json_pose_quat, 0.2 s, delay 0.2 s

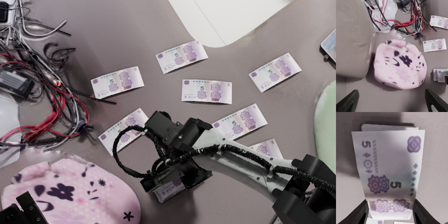R 245 -96 44, -1 -1 -100, 100 2 -1, 62. L 283 245 305, 48 -2 -88, 1 -100 2, 94. Camera 113 32 950, 29 -17 -94, -50 -87 0
{"right": {"position": [0.245, -0.096, 0.044], "rotation": [0.001, -0.699, -0.715, 0.007], "gripper": 0.062}, "left": {"position": [0.283, 0.245, 0.305], "rotation": [0.011, 0.969, 0.008, 0.246], "gripper": 0.094}}

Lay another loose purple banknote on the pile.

{"right": {"position": [0.242, -0.091, 0.037], "rotation": [-0.002, -0.712, -0.702, 0.003], "gripper": 0.057}}
